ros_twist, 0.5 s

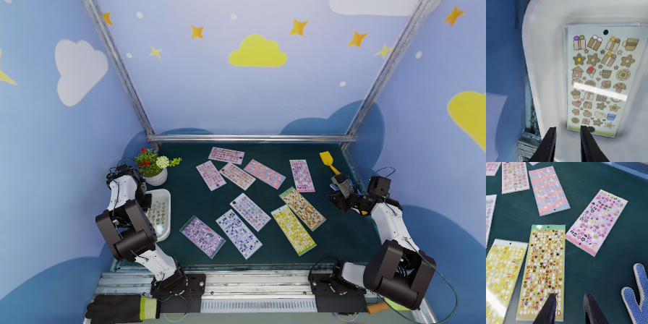R 304 -322 151, 61 44 -66, 58 -82 -1, 28. L 257 492 95, -4 17 -98, 18 -97 -18, 25. Camera -123 65 893, 64 -1 -77, 0 -100 1

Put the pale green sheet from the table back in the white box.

right_twist: {linear: {x: 0.000, y: 0.000, z: 0.000}, angular: {x: 0.00, y: 0.00, z: 0.00}}
right_gripper: {position: 0.028}
left_twist: {linear: {x: -0.003, y: -0.017, z: 0.074}, angular: {x: -0.08, y: -0.01, z: -0.01}}
left_gripper: {position: 0.025}
